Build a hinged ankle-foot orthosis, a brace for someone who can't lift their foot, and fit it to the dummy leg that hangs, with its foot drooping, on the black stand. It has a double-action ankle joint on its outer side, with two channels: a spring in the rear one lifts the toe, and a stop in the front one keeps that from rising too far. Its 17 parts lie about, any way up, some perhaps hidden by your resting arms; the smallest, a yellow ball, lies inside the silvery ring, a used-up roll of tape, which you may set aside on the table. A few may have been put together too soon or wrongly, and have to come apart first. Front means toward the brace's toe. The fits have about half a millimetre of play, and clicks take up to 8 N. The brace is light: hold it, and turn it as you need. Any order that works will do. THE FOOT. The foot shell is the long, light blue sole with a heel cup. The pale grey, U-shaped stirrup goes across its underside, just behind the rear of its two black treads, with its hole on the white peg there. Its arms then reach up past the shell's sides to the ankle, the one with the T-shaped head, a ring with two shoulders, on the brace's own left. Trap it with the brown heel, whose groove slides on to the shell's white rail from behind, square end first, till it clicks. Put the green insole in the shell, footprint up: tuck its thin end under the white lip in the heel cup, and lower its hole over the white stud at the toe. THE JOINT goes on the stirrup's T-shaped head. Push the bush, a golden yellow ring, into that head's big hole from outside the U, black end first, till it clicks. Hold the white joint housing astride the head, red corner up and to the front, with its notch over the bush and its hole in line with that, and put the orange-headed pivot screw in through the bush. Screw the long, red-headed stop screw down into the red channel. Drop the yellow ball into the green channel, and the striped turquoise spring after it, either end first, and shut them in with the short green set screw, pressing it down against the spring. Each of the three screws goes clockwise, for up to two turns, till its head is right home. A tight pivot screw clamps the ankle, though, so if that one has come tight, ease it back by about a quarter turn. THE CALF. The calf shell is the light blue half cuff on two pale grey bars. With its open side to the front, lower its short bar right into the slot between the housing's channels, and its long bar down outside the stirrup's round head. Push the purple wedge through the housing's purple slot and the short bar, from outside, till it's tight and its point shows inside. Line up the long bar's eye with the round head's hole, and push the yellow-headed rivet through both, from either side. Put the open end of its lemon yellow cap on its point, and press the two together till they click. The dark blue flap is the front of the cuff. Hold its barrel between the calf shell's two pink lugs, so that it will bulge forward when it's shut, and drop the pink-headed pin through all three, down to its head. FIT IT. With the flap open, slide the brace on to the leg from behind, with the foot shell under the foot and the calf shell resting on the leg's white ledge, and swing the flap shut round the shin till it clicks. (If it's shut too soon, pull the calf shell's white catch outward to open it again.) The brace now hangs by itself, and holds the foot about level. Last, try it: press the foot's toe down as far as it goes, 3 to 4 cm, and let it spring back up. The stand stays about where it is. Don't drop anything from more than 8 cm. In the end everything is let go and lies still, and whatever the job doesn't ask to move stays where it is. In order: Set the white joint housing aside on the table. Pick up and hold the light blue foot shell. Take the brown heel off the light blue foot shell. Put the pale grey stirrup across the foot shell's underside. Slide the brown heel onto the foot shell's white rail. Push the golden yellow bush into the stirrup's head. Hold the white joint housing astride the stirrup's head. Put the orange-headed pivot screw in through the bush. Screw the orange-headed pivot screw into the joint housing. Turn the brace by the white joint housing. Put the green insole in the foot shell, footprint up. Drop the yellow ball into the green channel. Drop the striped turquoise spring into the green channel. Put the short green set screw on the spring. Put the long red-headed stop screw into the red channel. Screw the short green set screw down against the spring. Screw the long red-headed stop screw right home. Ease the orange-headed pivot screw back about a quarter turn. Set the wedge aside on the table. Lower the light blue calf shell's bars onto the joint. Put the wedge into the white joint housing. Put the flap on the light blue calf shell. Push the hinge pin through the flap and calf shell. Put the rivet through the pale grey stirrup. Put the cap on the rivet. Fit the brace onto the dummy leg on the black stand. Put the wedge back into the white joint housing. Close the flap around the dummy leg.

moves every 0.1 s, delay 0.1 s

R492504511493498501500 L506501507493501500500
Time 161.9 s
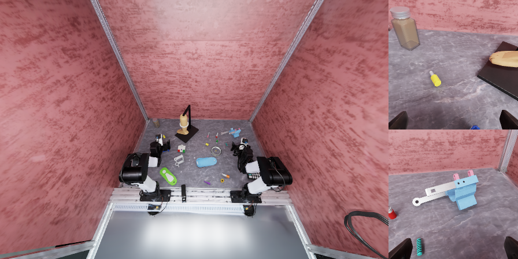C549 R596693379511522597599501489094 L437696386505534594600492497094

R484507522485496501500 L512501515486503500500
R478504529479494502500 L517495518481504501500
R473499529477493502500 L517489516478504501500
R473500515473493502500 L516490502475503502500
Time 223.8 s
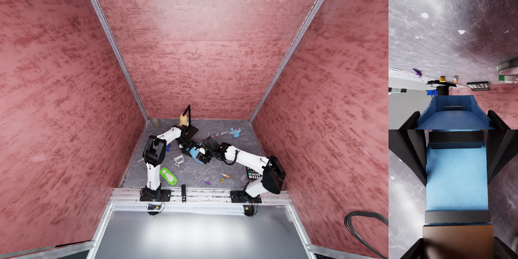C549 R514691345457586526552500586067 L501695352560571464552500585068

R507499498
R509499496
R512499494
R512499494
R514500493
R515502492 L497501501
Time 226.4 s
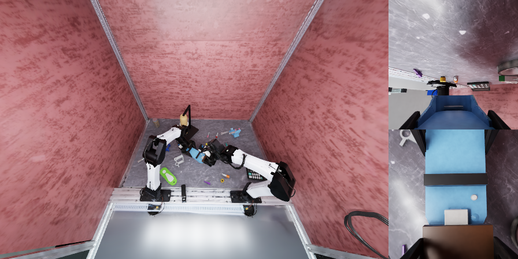C549 R522690341457586526551500586067 L501695352560571463552500585068

hold
R503489499
R506480497
R513467493
R517457490
R525473492499506499490
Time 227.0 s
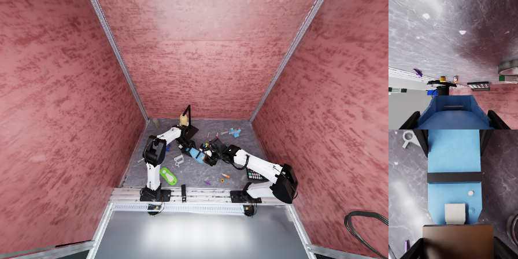C549 R524683340455585528552499585067 L501695352560571463552500585068

R532497493498512498490
R533526495496516497490
R531544499495519496490
R523544505497519497490
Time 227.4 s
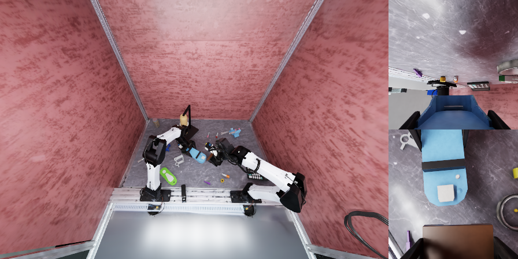C549 R534685337459586531561500579067 L501695352560571463552500585068

R518539512500520500490
R516535515503520502490
R516533516503520502490
R515532516503519502490
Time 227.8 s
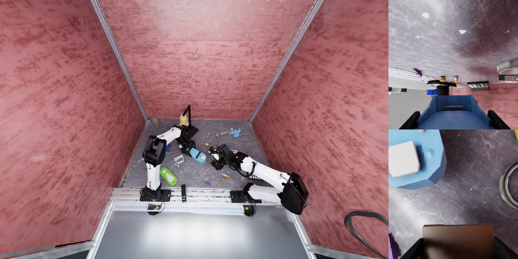C549 R540700337466587535574501568067 L501695352560571463552500585068

R513530516504519502490
R512529515503517501490
R510525513502514500490
R508520512502512500490
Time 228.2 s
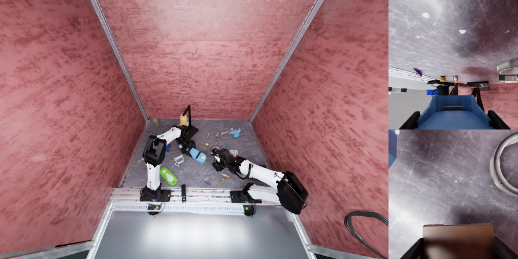C549 R545709340471587540583502556067 L501695352560571463552500585068

R505517510503509500490
R504516508502507500490
R504515507501506499490
R504513506501505499490
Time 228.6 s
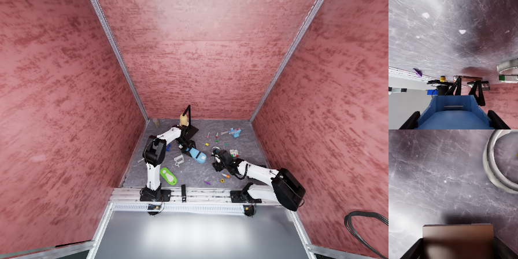C549 R545714341472586543585502552067 L501695352560571463552500585068

R504511505501504499490
R505512503500504498490
R504512503500504498490
R504513503500503498490
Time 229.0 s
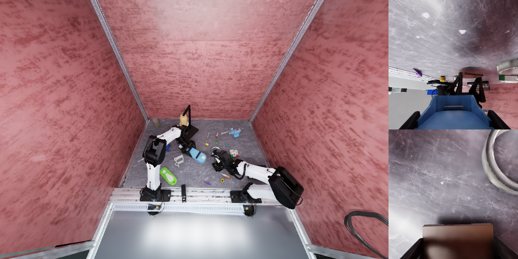C549 R545716342472585544586502551067 L501695352560571463552500585068

R504511502500503498490
R504508502500503498490
R504506502500503498490
R505506502499503497490
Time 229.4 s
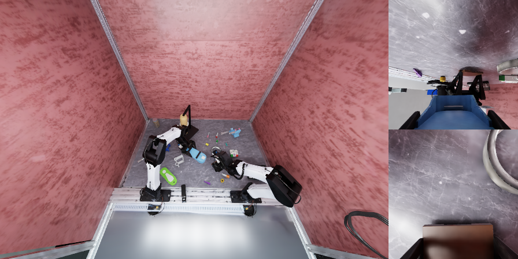C549 R545717342471585545586502551067 L501695352560571463552500585068

R505506501499503497490
R505506500499503497490
R505505500499502497490
R504505499499501497490
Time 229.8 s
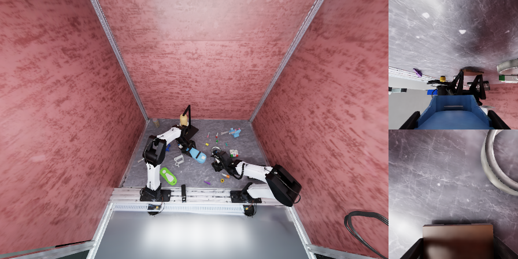C549 R545717343472584546587502549067 L501695352560571463552500585068

R504505498499501497490
R504505498498501498514
R504505497498500498514
R504505496498500498513
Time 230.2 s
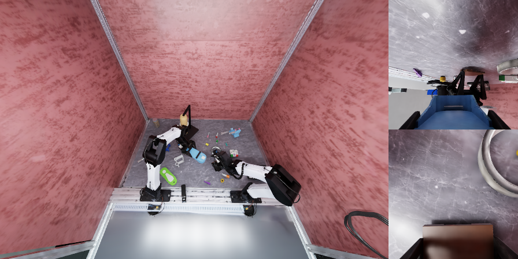C549 R546718343474585546588501548079 L501695352560571463552500585068

R502501497
hold
hold
hold
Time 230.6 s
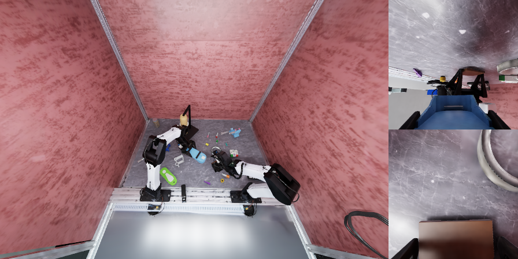C549 R547719342475586545588500548080 L501695352560571463552500585068

hold
R500490496
R502483492
R504477489
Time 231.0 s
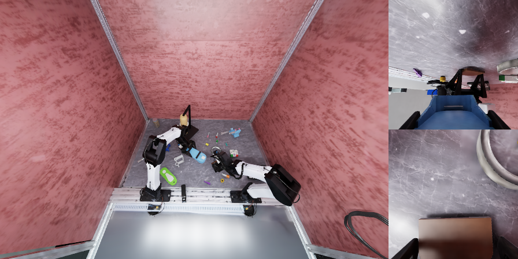C549 R547717342475585546588501548080 L501695352560571463552500585068

R505477487
R503486490
R501492494
R498495499
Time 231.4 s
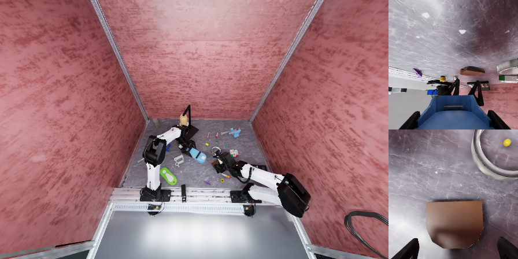C549 R550713338475586545588501548080 L501695352560571463552500585068

R495493502
R494492504
R493491505
R494492505
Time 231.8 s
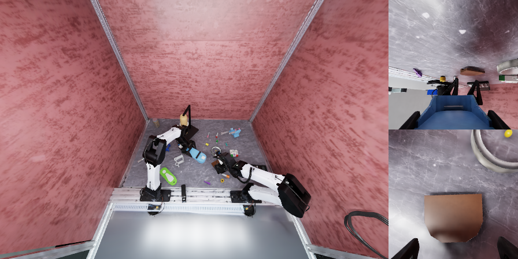C549 R550712337475586544588500548080 L501695352560571463552500585068

R495495504
R498498502
hold
hold
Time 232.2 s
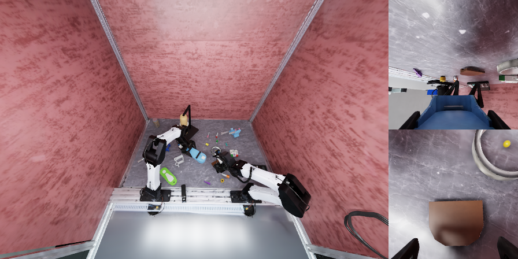C549 R549711338475585545588501548080 L501695352560571463552500585068

hold
R489495504495503504464
R479489506489508508464
R471485508485512512481
R469485505482514514500
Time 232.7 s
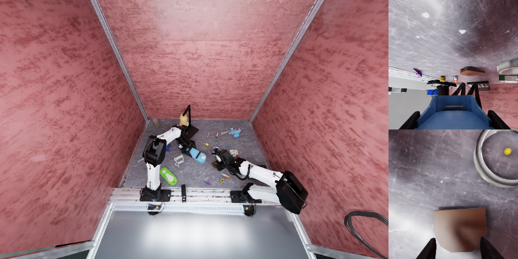C549 R543707342473586543590508542045 L501695352560571463552500585068

R470488501479515514500 L489495508500495500490
R471490498477515514500 L478490515500491500490
R474492497478514512500 L467485522500488500490
R477494495479513511500 L463481524500486500490
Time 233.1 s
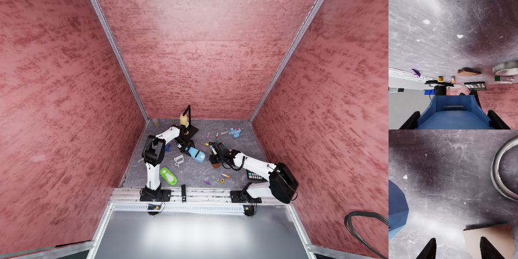C549 R533702346466588534593526526045 L496694357562571468546500589068

R482496494480512509500 L466479520500488500490
R482496495480512508500 L466482516500488501490
R482496496481511508500 L464485515499488501490
R483496496482511507500 L464488514499488501490
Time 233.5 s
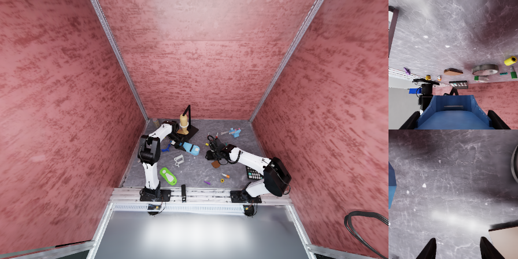C549 R526699348462589525593537509045 L485689365567571478532499595068

R483496496481511507500 L462493514499487501490
R483496496481511507500 L461498513499487501490
R483496496481510506500 L463500511500488501490
R484496495481510506500 L462505510500488500490
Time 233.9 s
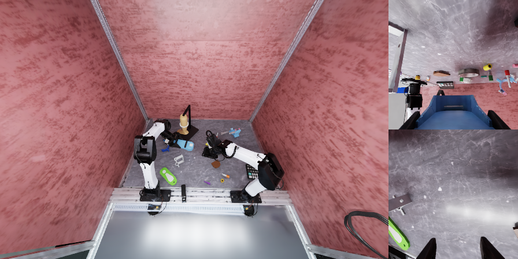C549 R520696349458589517590543494045 L473689371569571488518500598068

R483496495480511506500 L462510509499488500490
R485496495481511505500 L464514508499488500490
R482496496478512505500 L463517509500488500490
R480495496476513505500 L463519509500488500490
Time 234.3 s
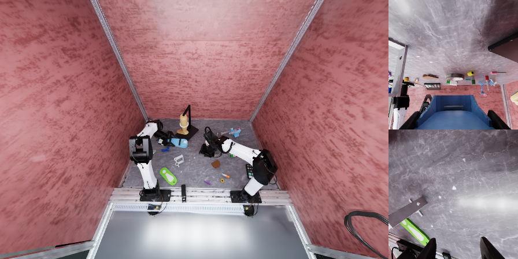C549 R514694351455589510586546477045 L460691375570571498504499600068

R478495497474515506500 L475516506499492500490
R479495495472516505500 L488513503499496500490
R480495494471516505500 L498511499
R480495495471516504500 L502511497497500500490
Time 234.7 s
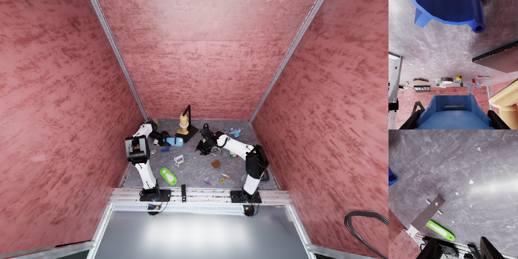C549 R505691353450587500578545455045 L453692378570571505496497600068

R481496494470516503500 L502511496496500500490
R482496494470516503500 L502511496496500500490
R483497493469515502500 L502510497497500500490
R485497492469515501500 L501509497
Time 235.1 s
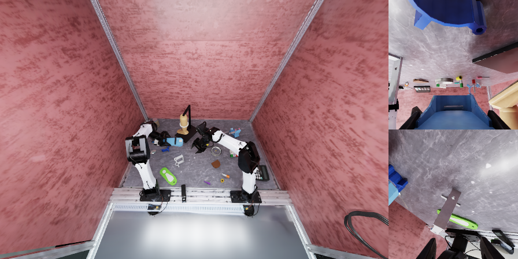C549 R497689355445583489567535435045 L454693378570571504497498600068

R491499492475511501500 L501505499
R493499491476510500500
R494499491478509500500
R493498494479509500500
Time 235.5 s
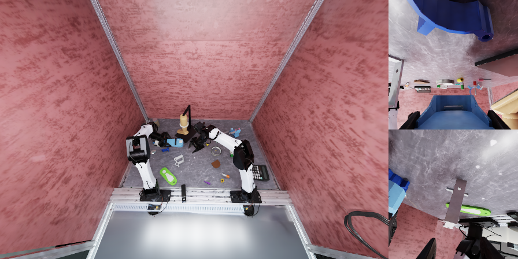C549 R493687355443580481559523422045 L454694377570571503496499600068

R497501493482506500500
R498501493483506500500
R498501493483506500500
R496500494482506500500
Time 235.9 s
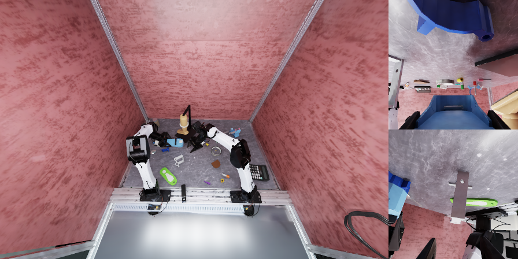C549 R490687355441577476553515416045 L454694377570571503496500600068

R495500495482506500500
R497501495484505500500
R501502493486503500500
R504502493489502500500
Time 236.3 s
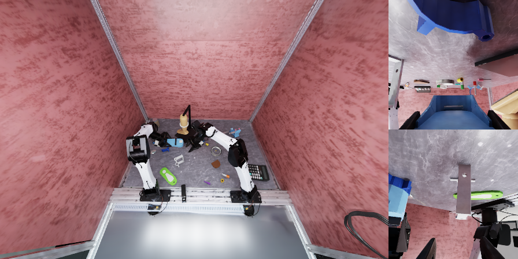C549 R488686355440575472549507413045 L454694377570571503496500600068

R504502494491501500500
R504502495492501500500
R504502495493500500500
R504503496494500500500
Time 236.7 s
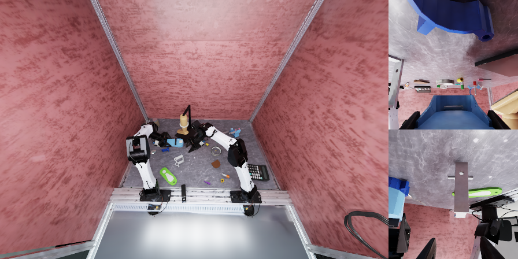C549 R488686354439573470548503412045 L454694377570571503496500600068

R502502497496500500500
R501501497
R500500498
hold
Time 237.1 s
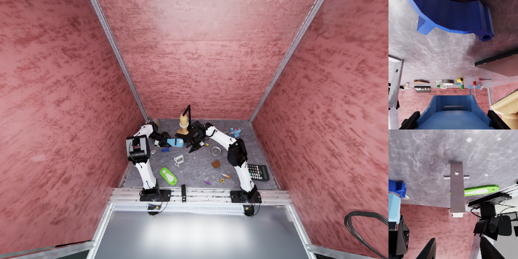C549 R489686354439572467547500412045 L454694377570571503496500600068

hold
hold
R491510493500499500500
R483517488
R483518488500498500500
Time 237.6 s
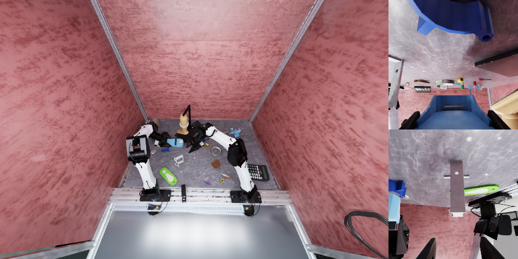C549 R488688353439572467547500412045 L454694377570571503496500600068

R480520487
R481519490
R483520492
R485519493
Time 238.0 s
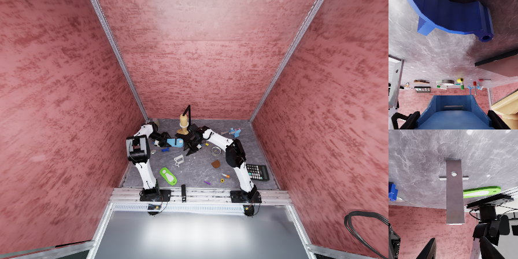C549 R483692349439571465549499413045 L454694377570571503496500600068

R487515495
R490513496
R491513497
R492514497
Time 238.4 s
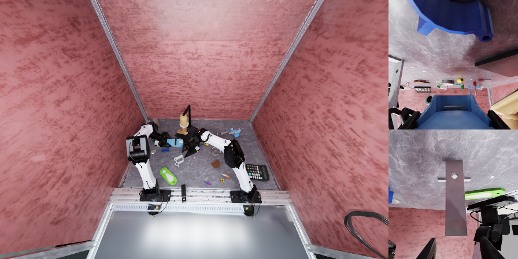C549 R479694348439571465549500413045 L454694377570571503496500600068

R492514496
R492515495
R493514496
R495512497
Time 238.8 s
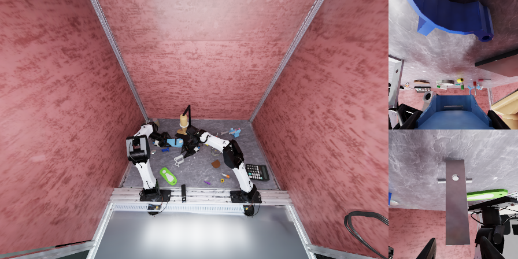C549 R477696347438571465549500413045 L454694377570571503496500600068

R497510499
R498509499
R498508499
R499508499
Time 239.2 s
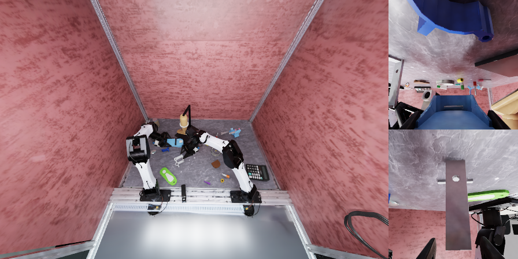C549 R477697347438571465549500413045 L454694377570571503496500600068

R499508499
R500506500
R500503501
hold
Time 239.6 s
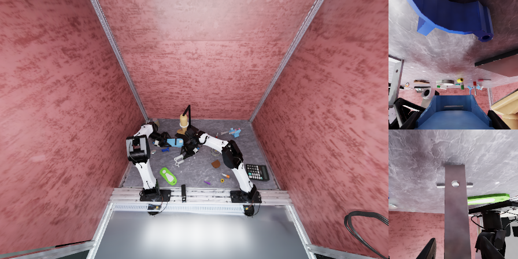C549 R477699347439572466549500413045 L454694377570571503496499600068

hold
R500499499500499500460
R500499499500499500460
R500499499500499500477
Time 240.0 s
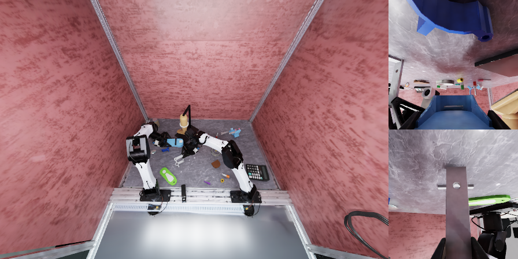C549 R477699347439572466549500413024 L454694377570571503496499600068

R500499499500499500478
R500499499500499500477
hold
hold
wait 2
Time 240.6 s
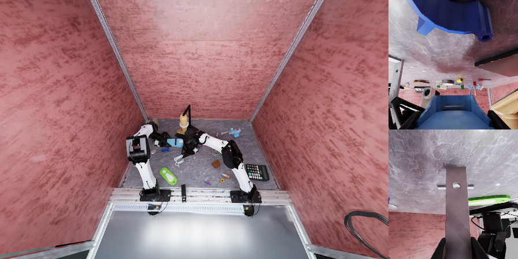C549 R477699347440572466549501413024 L454694377570571503496499600068

R503487502502499501490
R505475504504497502490
R509470506509493505490
R510467508515489510490
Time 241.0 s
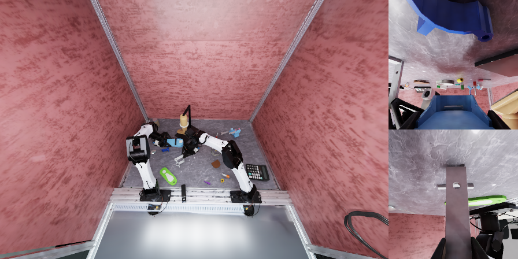C549 R478697346442574465552501415024 L454694377570571503496499600068

R512469508519486513490
R515465511522485515490
R516460511524484516490
R515456511525483517490
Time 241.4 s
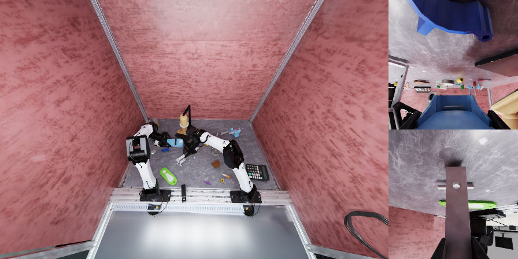C549 R482696347443575467564515424024 L454694377570571503496499600068

R515457509525482517490
R515460508525482517490
R516463507525482516490
R516463507525482516490
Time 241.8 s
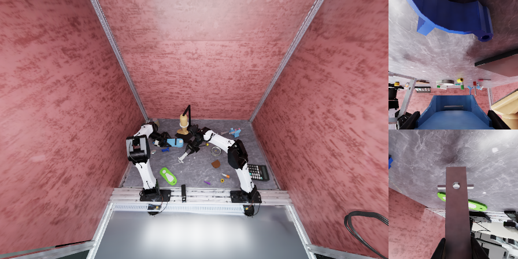C549 R486691349440575471573535441024 L454694377570571503496499600068

R516462507526482516490
R516462507527482516490
R516463506527482516490
R516463506527482515490
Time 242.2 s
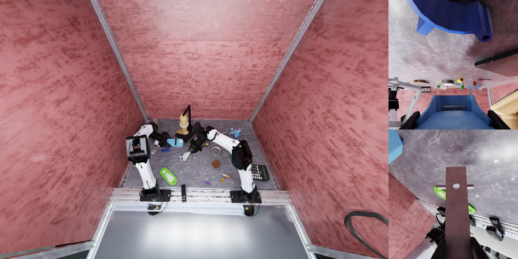C549 R491687350439575474578551463024 L454694377570571503496499600068

R516464506527482515490 L502486498500502500490
R516465506527482515490 L505471497501504501490
R516466505528482514490 L512473493504511504490
R516466504528481514490 L518482488507517506490
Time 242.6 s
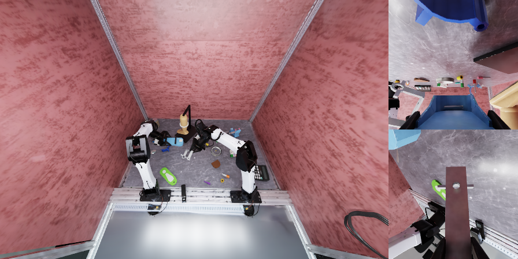C549 R496683350437574478577562488024 L455689379569572502499497600068

R515466504528481514490 L521494481508521508490
R516467504528481514490 L520498482510523509490
R516468504528482513490 L517498484513524509490
R516469503528482513490 L515498485514525509490
